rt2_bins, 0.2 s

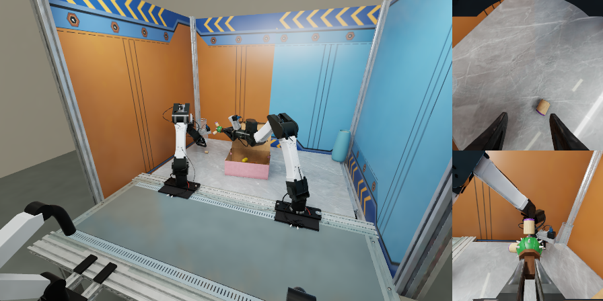R 320 172 242, 18 98 5, 97 -19 17, 14. L 458 394 69, 46 -43 -78, -76 -64 -9, 58. Camera -828 -270 634, 86 33 -39, 36 -93 0

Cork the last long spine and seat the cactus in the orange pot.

0 128 128 128 128 128 128 255 125 131 126 126 129 103 98
